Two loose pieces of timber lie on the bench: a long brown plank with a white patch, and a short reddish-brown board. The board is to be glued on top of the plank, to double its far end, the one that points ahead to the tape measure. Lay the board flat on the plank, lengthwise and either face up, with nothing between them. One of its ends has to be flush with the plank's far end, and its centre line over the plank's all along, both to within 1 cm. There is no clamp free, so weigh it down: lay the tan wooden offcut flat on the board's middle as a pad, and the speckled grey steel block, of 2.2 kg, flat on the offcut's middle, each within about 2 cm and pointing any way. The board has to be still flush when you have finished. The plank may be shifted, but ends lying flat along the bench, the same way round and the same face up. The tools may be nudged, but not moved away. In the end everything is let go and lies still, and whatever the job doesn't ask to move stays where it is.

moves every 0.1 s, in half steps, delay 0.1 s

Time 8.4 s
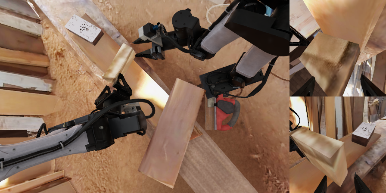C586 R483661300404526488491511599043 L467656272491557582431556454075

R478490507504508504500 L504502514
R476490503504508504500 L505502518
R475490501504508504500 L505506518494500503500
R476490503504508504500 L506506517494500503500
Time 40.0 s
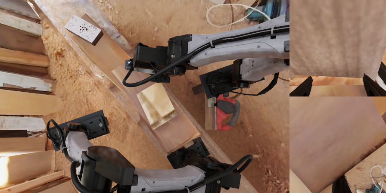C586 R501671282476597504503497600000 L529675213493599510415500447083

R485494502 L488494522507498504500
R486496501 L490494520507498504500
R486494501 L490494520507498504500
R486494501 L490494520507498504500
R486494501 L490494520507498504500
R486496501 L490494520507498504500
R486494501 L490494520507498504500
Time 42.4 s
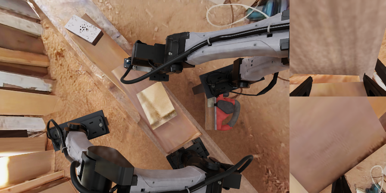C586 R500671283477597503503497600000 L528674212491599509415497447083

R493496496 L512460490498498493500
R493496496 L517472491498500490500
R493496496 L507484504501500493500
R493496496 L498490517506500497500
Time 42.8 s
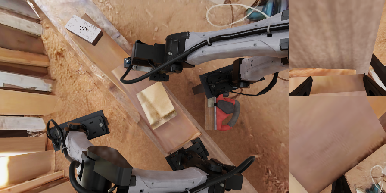C586 R500671283477597503503497600000 L527672213489599511416496446083

R493496496 L491496527509498502500
R494496497 L486502536512498505500
R497498497 L482506541515498508500
R503498497 L478510545517498510500
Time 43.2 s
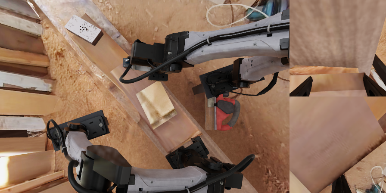C586 R499670283476597503503498600000 L527671215489599512416498445083

R494500497499498501500 L472512545517498510500
R486500501499496501500 L466514550516496512500
R478500504 L463514553515496511500
R476502505 L466516550513496509500
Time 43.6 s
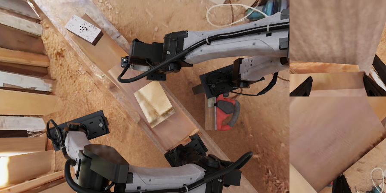C586 R497670283474597502502498600000 L525671217488598513418498443083

R479506505499496499500 L468516547513496509500
R480506507 L469518543513496509500
R489506503 L474518538513498509500
R490506502 L475516537512500508500
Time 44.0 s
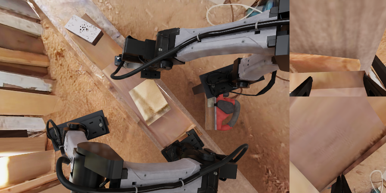C586 R491669284473596502501499600000 L522671220488598513420498440083

R493506502498496496500 L476516535512500508500
R490508502 L473516535512500508500
R496508502 L476518532512502508500
R499508501 L476516532512502511500
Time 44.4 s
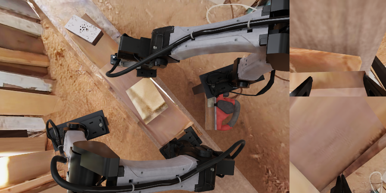C586 R488669285473596501500499600000 L521671222488598513422499438083

R496508502 L476516532512502511500
R496508502 L476516532512502511500
R503508500 L477516531512502511500
R510508498 L480514528510504509500
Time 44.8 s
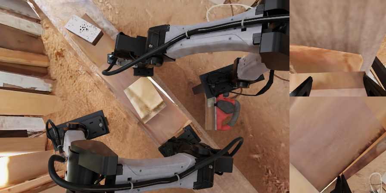C586 R486669286473596501500499600000 L520671223488598513422498437083

R511508497 L481516526510504509500
R511508497 L481516526510504509500
R513508498 L481514526512504508500
R511508499 L481514526512504508500
R513508498 L481514526512504511500
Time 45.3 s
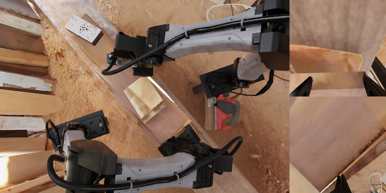C586 R486669286473596501500499600000 L520671223488599512423499437083

R511510497 L481516526512504511500
R511508497 L483514525512504511500
R513510498 L481516526512504511500
R513510498 L481516526512504511500
R513508498 L481516526512504511500
R513510498 L481516526512504511500
R511510497 L481516526512504511500
R513508498 L481516526512504511500
R513510498 L481514526512504511500
R511510497 L481514526512504511500
R511510497 L483516525512504511500
R513510498 L483516525512504511500
R513508498 L483514525512504511500
R513510498 L483516525512504511500
R511510497 L483516525512504511500
R513510498 L481514526512504511500
R513508498 L481516526512504511500
R513510498 L483516525512504511500
R517508502 L497508500505506507500
R522506506 L513500474496508502500
R523506507 L519498461493508499500
R520498510500498497500 L524472459493500499500
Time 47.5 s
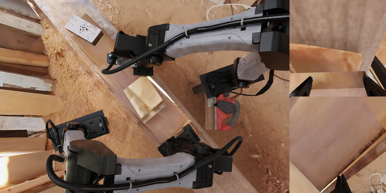C586 R486669286473596500499500600000 L520670223487598512423498437083

R519490512501500499500 L529446459494492497500
R525476520 L525424461494478492500
R530462527503502500500 L518420459494468489500
R524458527504502504500 L510436463492470490500
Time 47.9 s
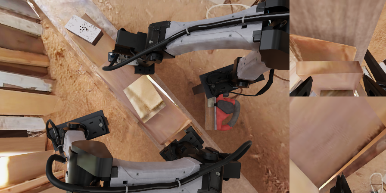C586 R489668287475597498499502600000 L519661222483598513429497430083

R523450529506502505500 L493444469491466483500
R532448527 L471448476491460481500
R542446528 L447448484491454481500
R544442526504504501500 L440454489492450479500
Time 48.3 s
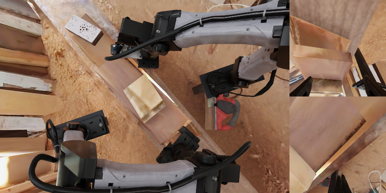C586 R492661291473596499500501600000 L513654221486598510443500418083

R552448515504508501500 L439462493491446481500
R557456506504514501500 L436466499491444483500
R563470493503518500500 L441470503491444483500
R574486487504524496500 L443472503492446485500
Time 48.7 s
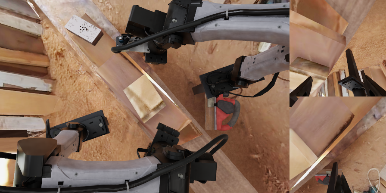C586 R497651292469595500503501600000 L501649224491599507467504406083

R585506480502528489500 L448476507491446486500
R587514476504530487500 L452478511492446488500
R584516476502532489500 L454482515492446490500
R584516476504534490500 L455484516492446490500
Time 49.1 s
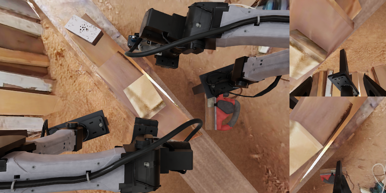C586 R506649287470595502514502599000 L491646229495600505495505400083

R584516479505534488500 L458486519494446492500
R583516480505534488500 L460486520494448495500
R580516483505534488500 L463488523494448495500
R577516484507534490500 L463490526494448495500
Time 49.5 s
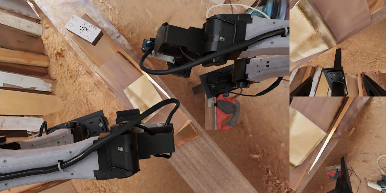C586 R516647282472596505526503596000 L483644235497600504525505403083

R571518484507534490500 L463492526494448495500
R566520487508532491500 L466492526494450495500
R559520489508532491500 L467492527494450495500
R556520489510530492500 L469492528496452496500
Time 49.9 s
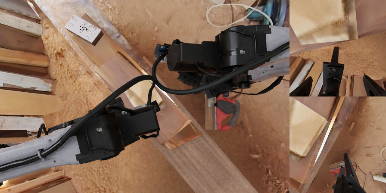C586 R523647276473596507536503593000 L475643242497600503552505415083

R550520489510530492500 L469492528496452496500
R548522492511528494500 L469494531496452496500
R542522492511528494500 L469494534497452494500
R539522495513526495500 L469494534497452494500
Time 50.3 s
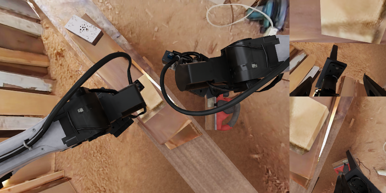C586 R527646270475596509543503590000 L468643249496600502574505433083

R535520494513526495500 L472494537497454494500
R532520494514526496500 L472496540497454494500
R527520492514526496500 L474496544497454494500
R521518492514526499500 L477496546497454494500
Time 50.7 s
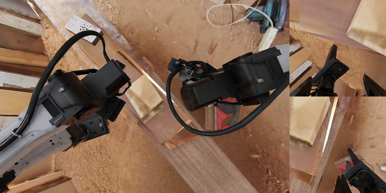C586 R530647264476597511549502587000 L460643257496600502590504457083

R515516489516526501500 L480496552497456494500
R511510485516524503500 L484496559497456494500
R502506480514524505500 L491494570501456493500
R493502475513524509500 L497490578505454491500
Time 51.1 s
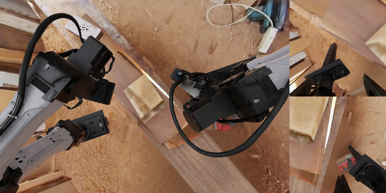C586 R532649258479597515555499584000 L453644265494600498598506483083

R490502469515524511500 L495488582505454491500
R490502467515524511500 L494488584505452491500
R487502467515524511500 L493490585505452491500
R486500465515524513500 L493490585505452491500
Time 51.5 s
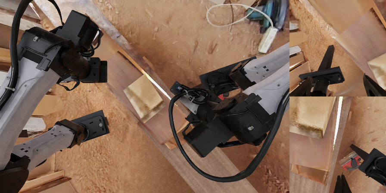C586 R530650248479596519560497580000 L448644276494600497599506510083

R484500464515522513500 L493492585507452493500
R484500464515522513500 L493492588508452491500
R484502467515520513500 L493494588507450493500
R486502465515520513500 L490494591507450493500
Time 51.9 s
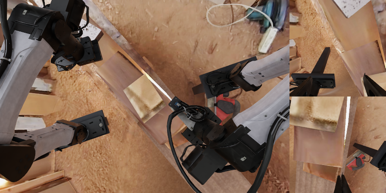C586 R528650238478595523566497575000 L443645288495600496593506537083

R484500464515520513500 L492500592507450493500
R483500463513518515500 L490504594508448494500
R484504464515518516500 L492510595507448493500
R484508467516516515500 L492516595507448493500
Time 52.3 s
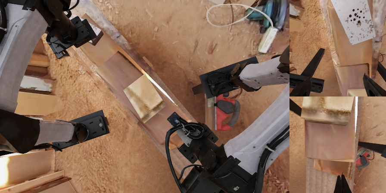C586 R526651228478594527572497570000 L439647300496600496579506561083

R488506484515514513500 L502512572507464493500
R490514496513510512500 L503512565505468494500
R492516503512508511500 L506512565508472494500
R492522503512506511500 L503514568508472494500
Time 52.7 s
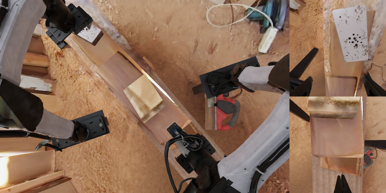C586 R525653223479593530575496566000 L436650309497600496566505575083

R492520503512504511500 L506516556505476494500
R492518506510502512500 L508512551505480494500
R493516510512502511500 L509508546505484494500
R495514514512502511500 L509506543507486495500
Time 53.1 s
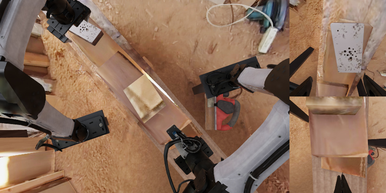C586 R524656221478593530577497564000 L435653314497600496558505581083

R497516519513500509500 L511504542507488495500
R498516520513500509500 L510504539505490494500
R500518524515500508500 L510504539505492494500
R501522525516500506500 L510506536505492494500
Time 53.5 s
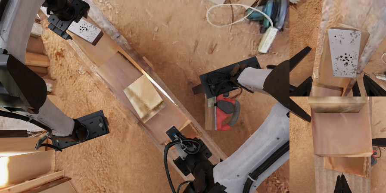C586 R523657219477593529577499564000 L434654317497600496552505585083

R503522530516500506500 L513506533505494494500
R504520531517500505500 L514502529505496494500
R504516531517500505500 L515500528505498494500
R504514531517500505500 L515498525507500495500
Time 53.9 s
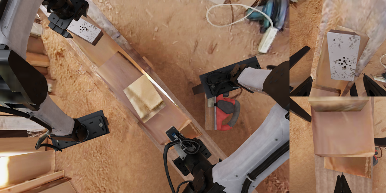C586 R523658219477593529577499564000 L434655318497600496549505587083

R504514531516500506500 L515498525505500494500
R503514530516498506500 L515500522505502494500
R504514531517498505500 L515500522505502494500
R504512531517500505500 L515500522505502494500
R504512531517498505500 L515500522505502494500
R503512530516498506500 L515500522505502494500
R503512530516498506500 L514500518
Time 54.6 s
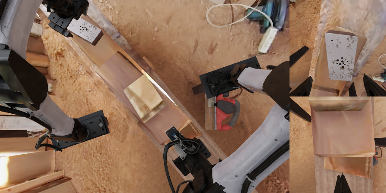C586 R523658219477593529577499564000 L434655320498600497549504587083

R504512531517498505500 L510500509
R504512531517498505500 L507498507
R504512531517498505500 L506498503
R503512530516498506500 L506498503
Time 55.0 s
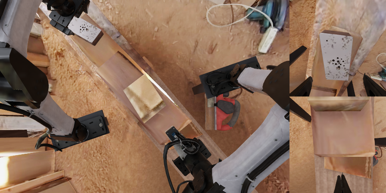C586 R523658219477593529577499564000 L435655321500600498549502587083

R503512530516498506500 L504500501
R503510524514500505500
R501508523512500505500
R501508520512500505500
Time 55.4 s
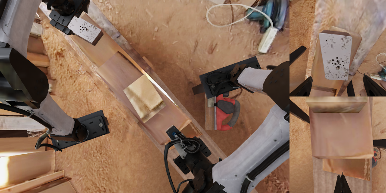C586 R523659220476592531577498564000 L435655321500600498549501587083

R501508520510500504500
R501506520510500504500
R501508520510500504500
R501508520510500504500
R502506521510500504500
R502506521510500504500
R502508521510500504500
R504520525514500505540 L499518499499500501505
R507532531517500505540 L499534499499500501505
R507542534517500505540 L497552494
R507544534517500505540 L495564482493500502500
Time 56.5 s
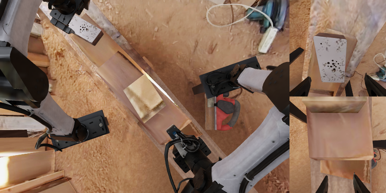C586 R524662222476591533577497564049 L435657324500600503549498587088

R506540532517500505534 L496564478490500502500
R504534531516500506515 L496554478490500502500
R503530527513500506500 L496546478492500500500
R503524527513500506500 L495540479493500502500
